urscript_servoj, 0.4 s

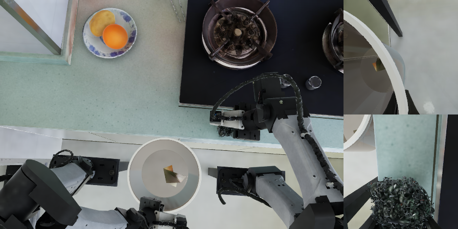R joints 8 71 38 -56 -16 -81, 166 -189 47, -2 28 -96, 100 -2 -3, 53. L joints -124 93 31 -12 -19 -27, -103 14 -37, 13 -38 -92, -99 5 -16, 12. Camera 49 -9 816, 18 1 -98, 7 -100 0
servoj([0.1343, 1.2349, 0.6606, -0.9833, -0.2842, -1.4136]) # right
rq_move(111) # right
servoj([-2.1711, 1.6290, 0.5338, -0.2157, -0.3268, -0.4766]) # left
rq_move(223) # left

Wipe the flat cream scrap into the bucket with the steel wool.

servoj([0.1189, 1.2611, 0.6205, -0.8996, -0.2904, -1.4479]) # right
rq_move(122) # right
rq_move(255) # left
